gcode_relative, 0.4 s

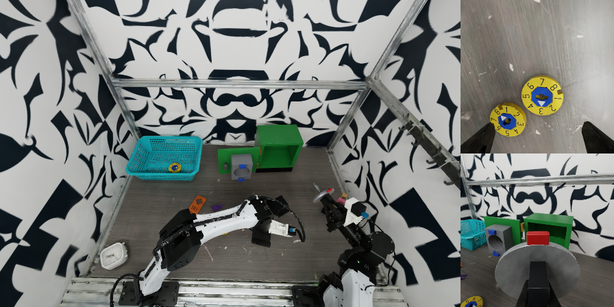R 260 -312 256, 90 44 5, 44 -90 1, 14. L 209 -113 89, 9 -22 -97, -97 21 -14, 89. Camera -60 27 873, 65 0 -76, 2 -100 1

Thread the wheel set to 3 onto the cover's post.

T1 G91 G1 X-0.3 Y1.6 Z0.2 A-0.1 B-0.1 C0.5 S0.0
T2 G91 G1 X-0.3 Y1.0 Z-0.1 A0.3 B0.1 C-0.1 S88.9
